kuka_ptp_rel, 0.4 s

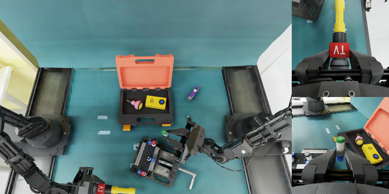R joints 29 -4 50 79 -53 -53, -35 -76 170, 43 84 -33, 90 -42 11, 15. L joints -56 2 48 68 34 -110, -226 187 53, -3 -63 -77, -100 7 -1, 40. Camera -202 -7 873, 42 1 -91, 0 -100 -2

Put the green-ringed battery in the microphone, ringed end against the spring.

R: GRIP(0.0)
L: PTP_REL {A1 -3.86, A2 -7.69, A3 3.02, A4 -7.02, A5 -5.18, A6 10.17}
L: GRIP(0.0)
